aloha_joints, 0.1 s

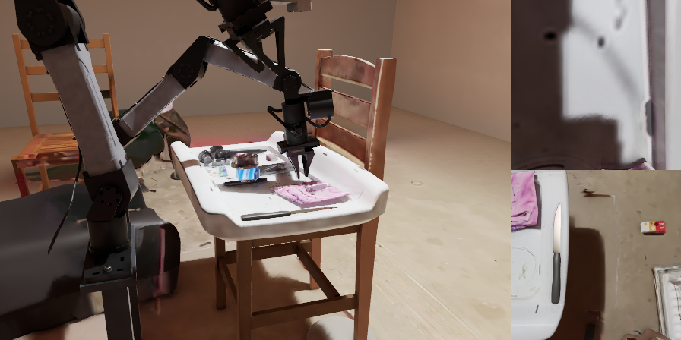R joints -12 76 100 -85 -5 -11, 272 -269 323, 48 0 -88, 0 -100 0, 92. L joints -21 139 119 -62 -4 -104, 477 59 30, 16 2 -99, 98 -14 15, 19. Camera 56 -914 345, 27 92 -28, 96 -29 -1
[-0.373, 2.431, 2.083, -1.075, -0.070, -1.811, 0.21, -0.212, 1.325, 1.739, -1.481, -0.094, -0.185, 1.00]

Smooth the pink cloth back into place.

[-0.365, 2.317, 2.121, -1.208, -0.052, -1.795, 0.52, -0.212, 1.325, 1.739, -1.481, -0.094, -0.185, 1.00]
